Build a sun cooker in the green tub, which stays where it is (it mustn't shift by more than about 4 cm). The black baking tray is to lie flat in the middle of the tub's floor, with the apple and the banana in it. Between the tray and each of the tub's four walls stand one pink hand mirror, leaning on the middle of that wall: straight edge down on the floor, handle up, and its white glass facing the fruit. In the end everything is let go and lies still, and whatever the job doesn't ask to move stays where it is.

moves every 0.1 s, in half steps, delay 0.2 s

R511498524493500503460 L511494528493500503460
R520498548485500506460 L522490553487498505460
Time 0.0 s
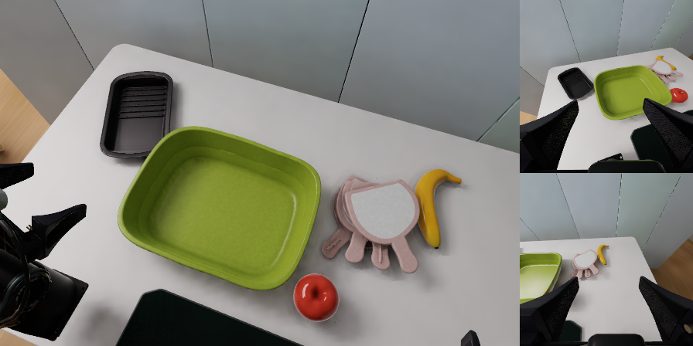C562 R567612250532552579592502461100 L430611301549557566581498442100

R525494555485500506471 L524484564487498505460
R528494562487498505490 L528484573489496504472
R530498568485498506500 L532490580487496505485
R531502570485498506500 L531496580487496505500
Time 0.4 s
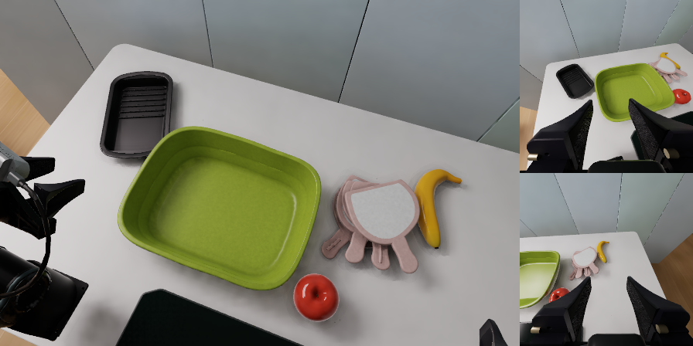C562 R570613256530560574592503461057 L433612308546564562582496443048

R530510574486500509500 L526504580483492506500
R528516579485500512500 L518510581479486508500
R524516574488502513500 L509514576480484510500
R522520575490502514500 L509518574481484512500
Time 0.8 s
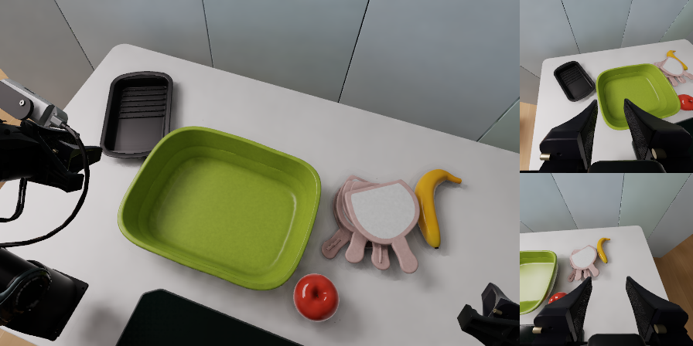C562 R574615267525569567592504461056 L436613320541573555584494446039

R521526578491502516500 L508522576481482512500
R519526578491502516500 L507524574483482511500
R521530578491502516500 L508528578483482511500
R522534579492502514500 L509534580482480513500
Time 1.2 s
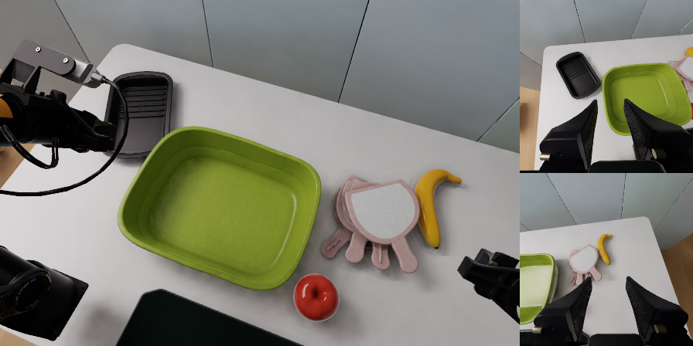C562 R577620278519577561591510459056 L437617331530582548589494455039

R520534576492502514500 L509536580483480513500
R520536576494504513500 L508540578483480513500
R520538574493504511500 L512544577485480512500
R520540574493504511500 L513546579485480512500
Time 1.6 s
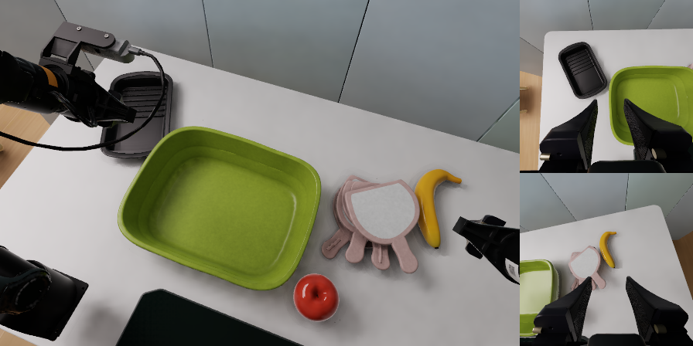C562 R580627290512583555589516457056 L438624343518590539593497464039

R517544573496504512500 L511552575486478514500
R514546572496504512500 L513554572486480514500
R513548572496504512500 L511558569486480514500
R514548572497502510500 L511562562487480516500
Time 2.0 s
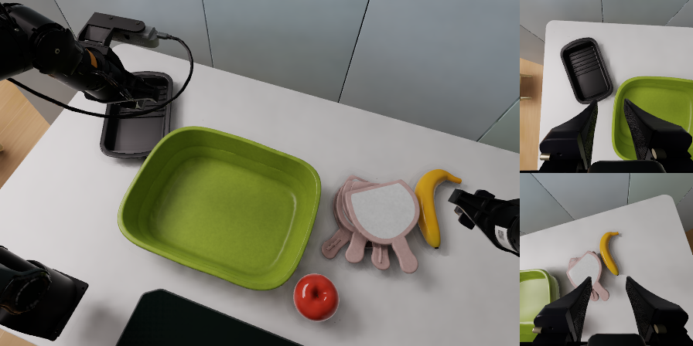C562 R583635301507586550586521453056 L440632356507594533597501475039

R512550570497502508500 L510564560487480516500
R512552570497502508500 L509566558487478516500
R511554569497502508500 L508568555489478515500
R510554567499504509500 L509568552490480514500
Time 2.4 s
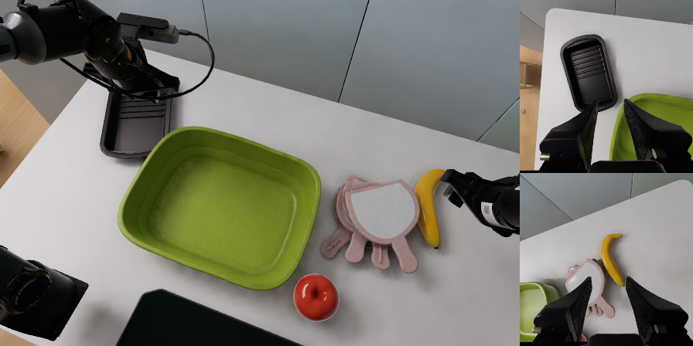C562 R585645313502589546583525450056 L442643368495597525599508487039

R508552561499504509500 L509566546492482514500
R504536545 L506548532493486511500
R504530539501500504500 L505540524495488510500
R503526535 L503536520497490510500
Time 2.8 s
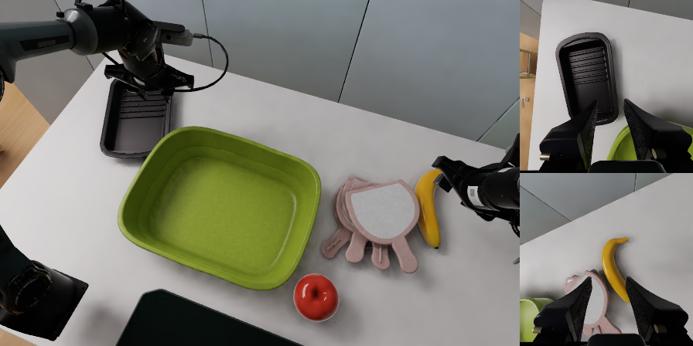C562 R586654321498589545580528446056 L443653376487597520599514496039

R503526535501500502500 L503534518497490510500
R502522529 L504532516497492508500
R501518525 L502526512497492508500
R502516523501500502500 L502522510498494505500
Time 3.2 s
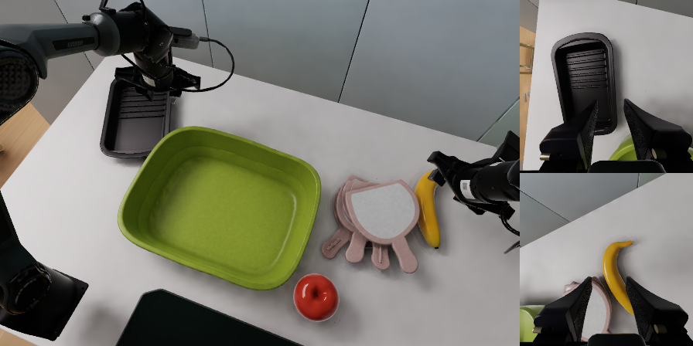C562 R587659326497590544578530446056 L444660380482597518598518501039

R502514521 L501518508498494505500
R501512519 L503516507498496505500
R502512516 L500518506498494505500
R502512516500500500500 L500518506498494505500
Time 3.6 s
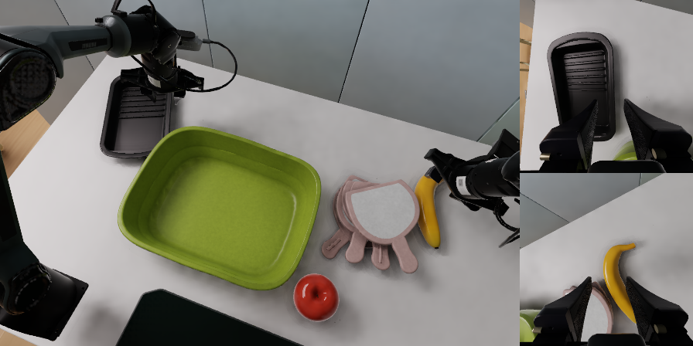C562 R587661328496590544578531445056 L444662382480597517598519504039

R501508515 L501512502498496505500
R501504513 L500506500
R499502509
R500502506
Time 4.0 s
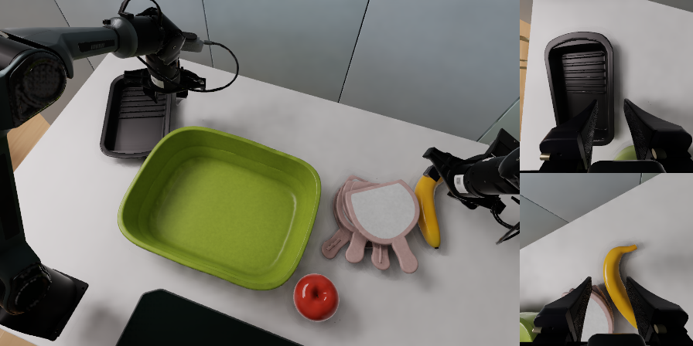C562 R588663329495590544577531444056 L444664383479596516598521506039

R500502504 L501504497
R500502504 L501504497
R500500504 L501504497
hold
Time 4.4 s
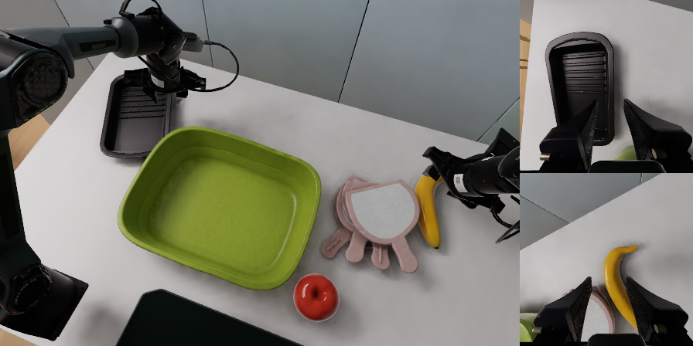C562 R587663330495590544577531444056 L444665383478596515597522506039

hold
hold
hold
R503522507500504500500 L495518498
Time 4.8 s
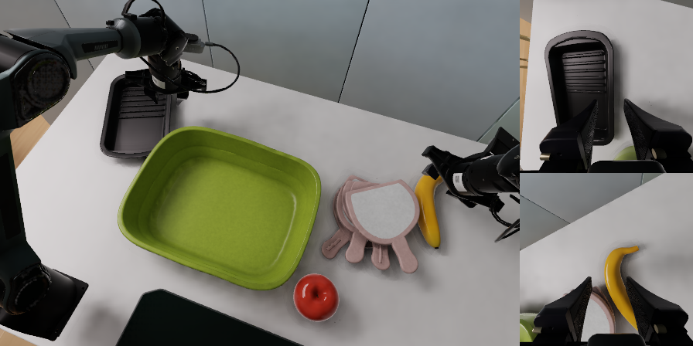C562 R587663330495590544577531444056 L444665383477596515597522506039

R504544516500510500500 L490538497
R503556518500510500500 L489550500
R501554519501506502500 L490556502
R501542515 L491546505
R501532513 L491536505
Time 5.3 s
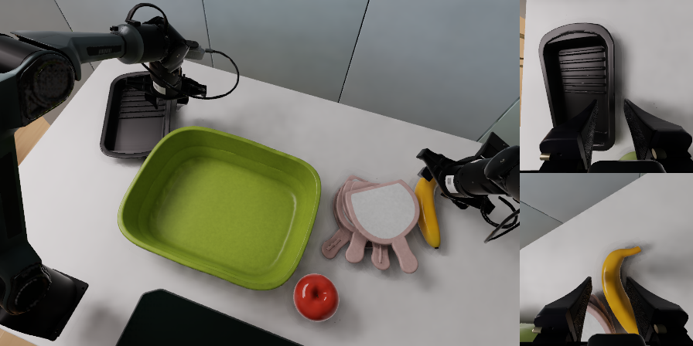C562 R588670332497590543575531442056 L443670382476596514597524506039

R500520511 L493524505501500497488
R501512508 L494518502501500497488
R500504504 L494512502501500497494
L494510500
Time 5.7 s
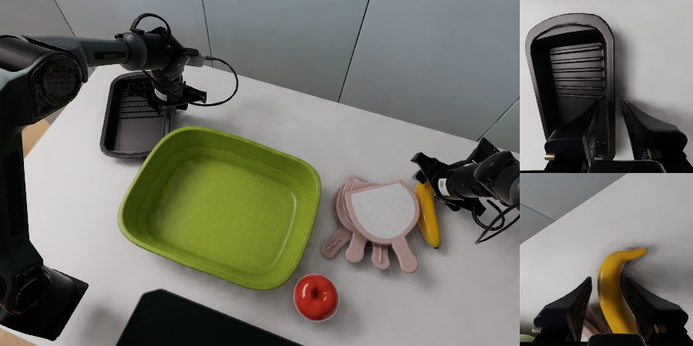C562 R588676334497590544575531441056 L443674383476596515597523506030

L496508500
L496508500
R498500501502500499470 L496508500500500500473
R498500501502500499470 L496506500500500500473
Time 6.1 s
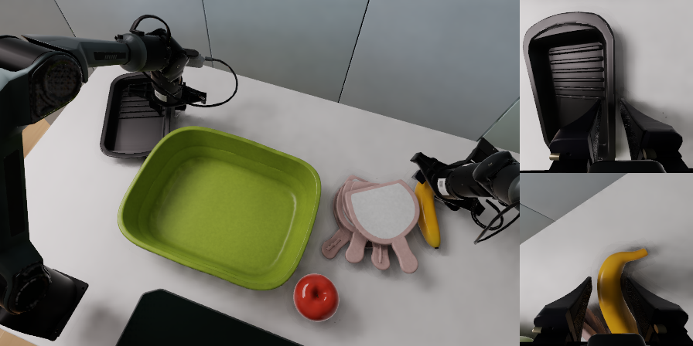C562 R588676334497590544575531441056 L443675383476596515597523506027

R500500500500500500484 L496506500500500500487
R499502496498500501490 L497506499499500498488
R499502496498500501491 L497506499499500498488
R499502496498500501491 L497506499
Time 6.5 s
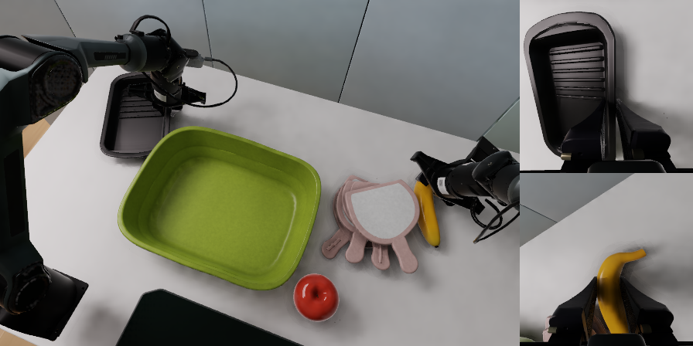C562 R588676335498589545575531442035 L442675383476596515597523506013

R499502496 L497506499
R499502496 L497504499
R499502496 L496490501
L493474505
L490450508
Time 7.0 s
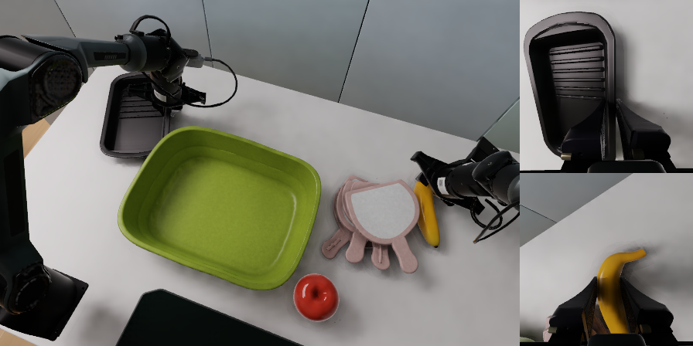C562 R588676335498589545575531441035 L442675383476596515597523505013

L489432511
L493422511
L497436510
L500444506504500499490
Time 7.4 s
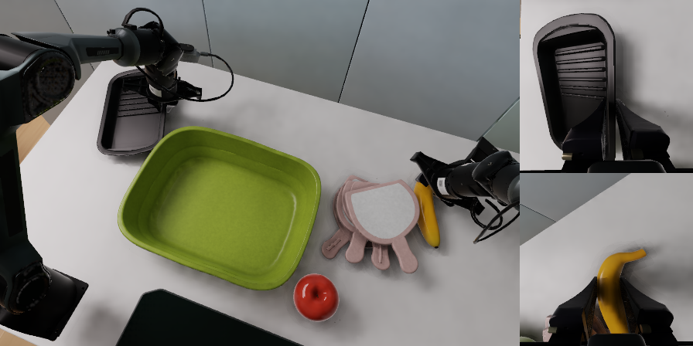C562 R588676335497590544575531441035 L440671384476596515597523505012

L502446506504500499491
L502446506502500499491
L504448505
L504450505
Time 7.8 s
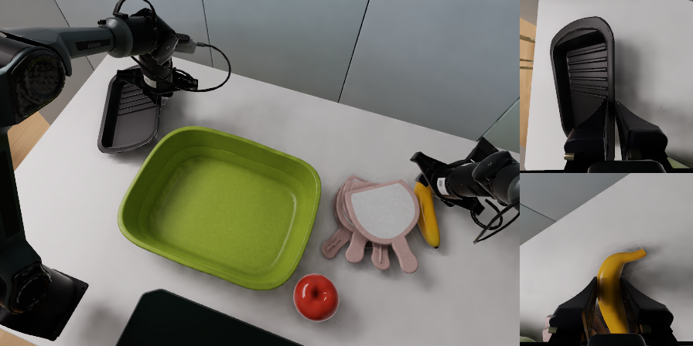C562 R588676334497590544575531441035 L439666385476596515597524505010

L501450504
L500448504
L500448506
L500450506
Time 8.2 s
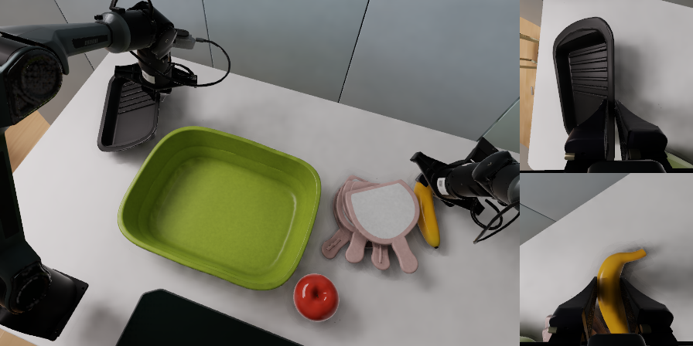C562 R588676334497590544575531441035 L439663385476596514597523505009

L500456506
L501462504
L501464504
L501466504
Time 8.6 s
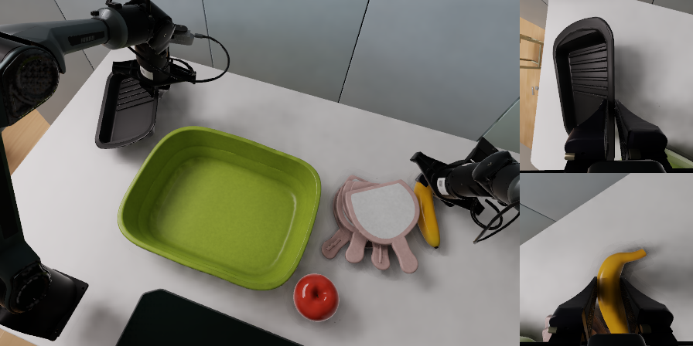C562 R588676334497590544575531441035 L439661385476596514597523505009

L501466504
L501466504
L502472506
L503482503
L504492500
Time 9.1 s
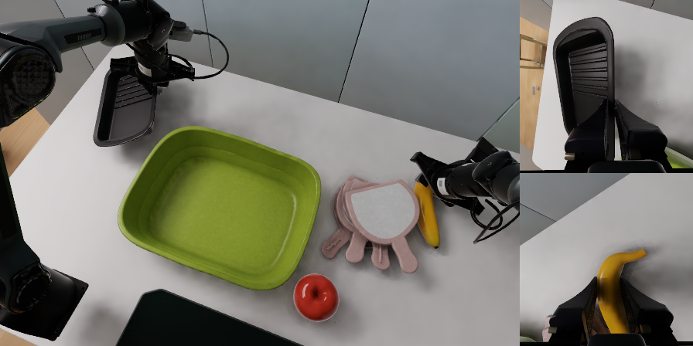C562 R588676334497590544575531441035 L439658385476596515597523506009

hold
hold
hold
hold
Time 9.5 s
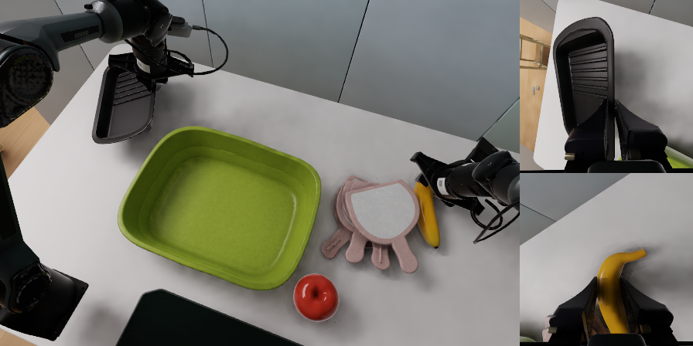C562 R588676334497590544575531441035 L439656385476596515597523506009

hold
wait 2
L508490486501516502492
L515478473501532504492
L525470458501546504492
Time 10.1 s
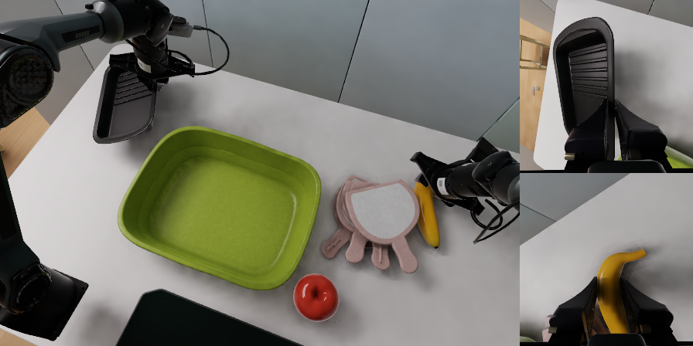C562 R588676334497590544575531441035 L439656385476596515597523505009

L532470456501552504492
L538474453504552505492
L541476450504552505492
L544480447505552502492
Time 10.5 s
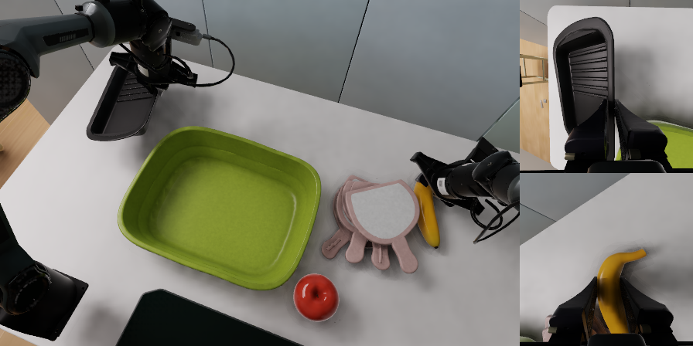C562 R588676334497590544575531441035 L443651378479596519596524483009

L544480447505552502492
L545482444505554502492
L545484444507554502492
L544486442507552502492
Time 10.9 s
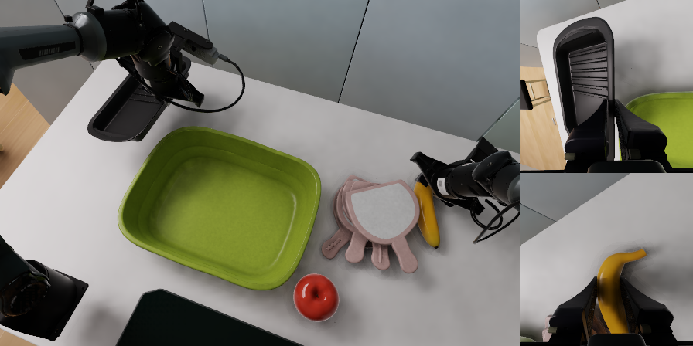C562 R588676334497590544575531441035 L451646368484596525587525457009

L544486441507552502492
L542486441506552500492
L541488439508552499492
L541490439508552499492
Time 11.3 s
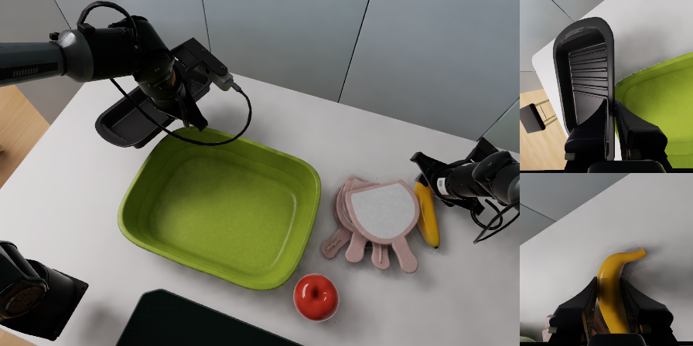C562 R588676334497590544575531441035 L459643355493595531569527432009

L542492437508552499492
L542492435508552499492
L540492436507552497492
L539494434509552496492
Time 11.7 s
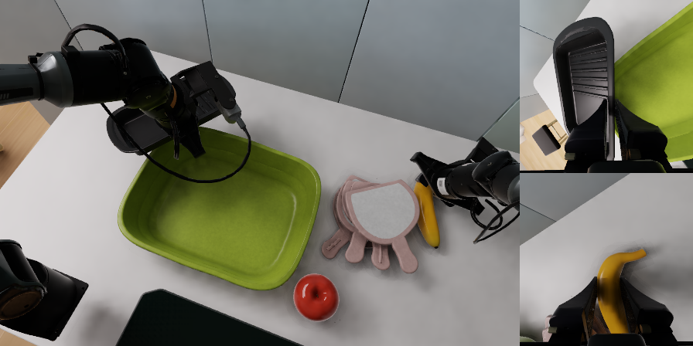C562 R588676334497590544575531441035 L464641346500594534550529418009

L538496432507552497492
L537504428507550497492
L535508429505550496492
L532522426503550497492
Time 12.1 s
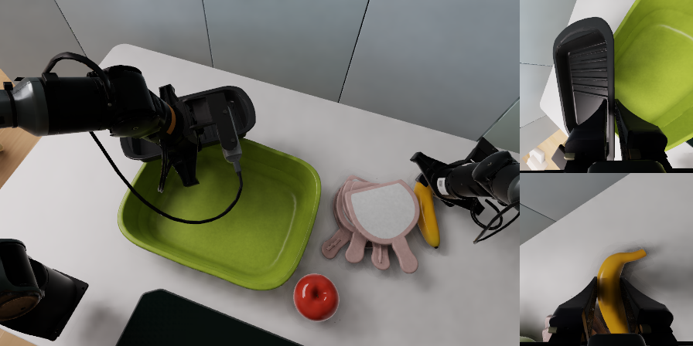C562 R588676334497590544575531441035 L470639333511593536521533408009

L528532423501550497492
L522526447501536497492
L519534448499532498492
L515538449497530497492
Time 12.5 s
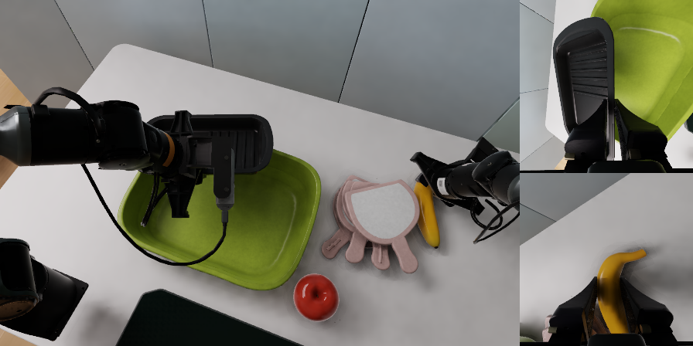C562 R588676334497590544575531441035 L473642322518593533497534406009

L514540447497530497492
L513540455497528499492
L512536463497522499492
L510534470496518500492
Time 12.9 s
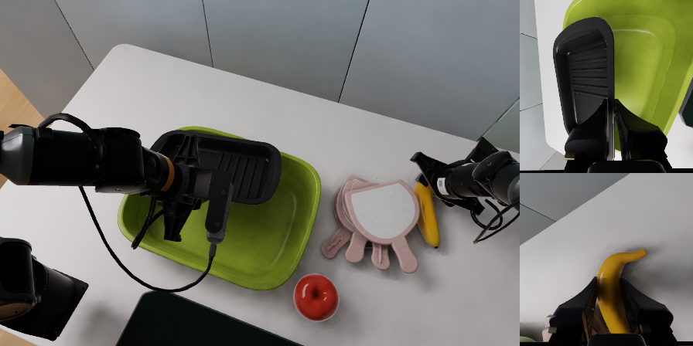C562 R588676334497590544575531441035 L473648313523593528480533408009

L508532476496514500492
L507530478496512500492
L507528480496510500492
L506526483496508500492
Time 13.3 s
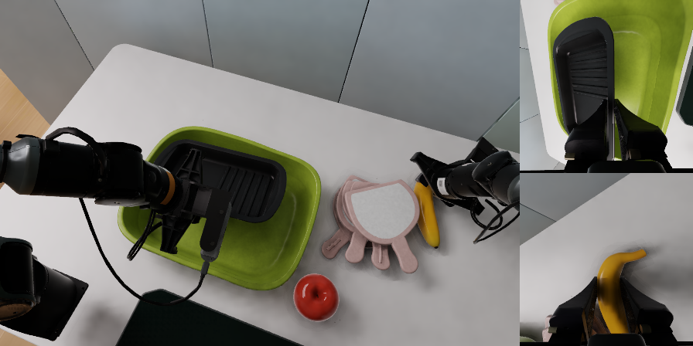C562 R588676334497590544575531441035 L474651310524594526472532409009

L506524483496508500492
L506524481496508500492
L506522483496506500492
L506518487
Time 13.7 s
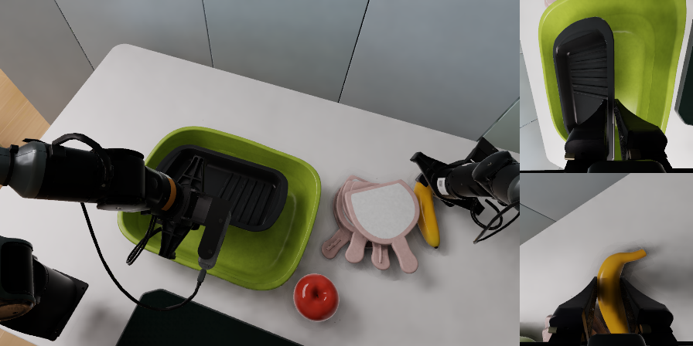C562 R588676334497590544575531441035 L474653308524594524468531410009

L505514492
L506514493
L506512493
L502510495
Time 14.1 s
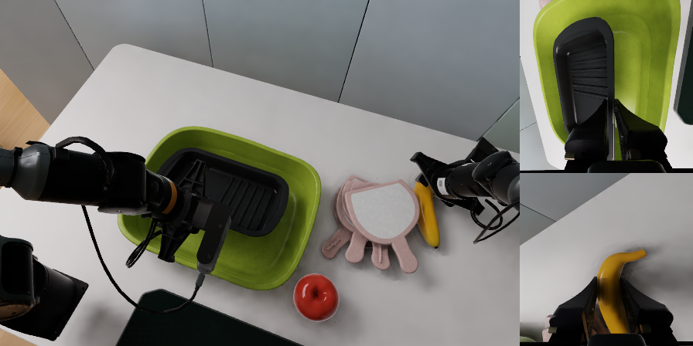C562 R588676334497590544575531441035 L474654307524594523466530411009

L501506497
hold
hold
hold
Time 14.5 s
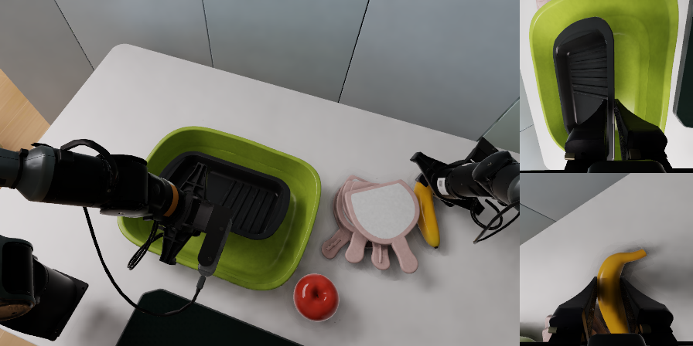C562 R588676334497590544575531441035 L475656306525594521466529411009

hold
L500516500
L501528497501500502492
L501526497
L500522500
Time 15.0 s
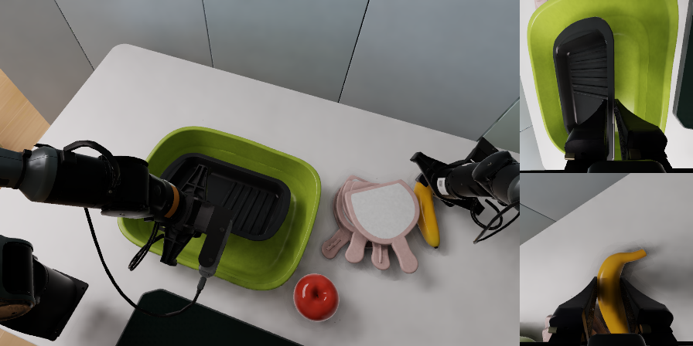C562 R588676334497590544575531441035 L475657306525595521466529410009

L503520501
L503520501
L502516499
L500516500
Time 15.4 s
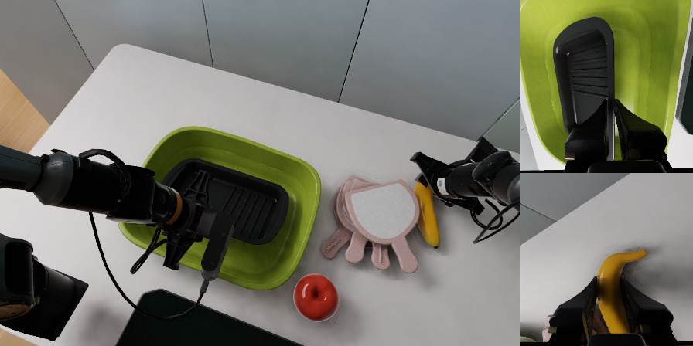C562 R588676334497590544575531441035 L475662305524595521466528410009

L501516502
L501514502
L501510502
L499508503
